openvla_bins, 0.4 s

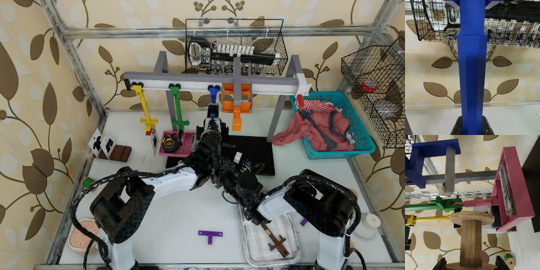R 24 87 847, -62 -62 48, -6 64 76, 44. L 37 -68 823, 7 -79 61, 100 4 -6, 14. Camera 881, -2 -62 -78

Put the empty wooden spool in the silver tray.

128 128 129 127 128 128 0 128 127 128 130 128 127 0
